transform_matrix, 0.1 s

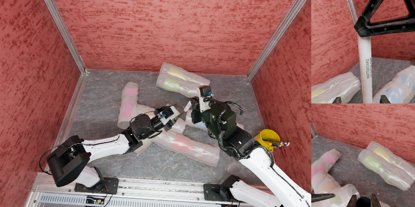R 297 -114 340, 87 39 -30, 41 -91 1, 17. L 287 -55 269, 61 -79 4, -76 -59 -27, 44. Camera -108 20 941, 53 3 -85, 6 -100 0
right matrix: 0.273 0.411 0.870 0.297 0.133 -0.912 0.389 -0.114 0.953 0.010 -0.303 0.340; gripper: 0.017
left matrix: -0.233 -0.759 0.608 0.287 -0.133 -0.594 -0.793 -0.055 0.963 -0.266 0.037 0.269; gripper: 0.044

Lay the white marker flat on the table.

right matrix: 0.238 0.421 0.876 0.297 0.109 -0.907 0.406 -0.111 0.965 -0.001 -0.262 0.350; gripper: 0.000
left matrix: -0.233 -0.759 0.608 0.287 -0.133 -0.594 -0.793 -0.055 0.963 -0.266 0.038 0.269; gripper: 0.043
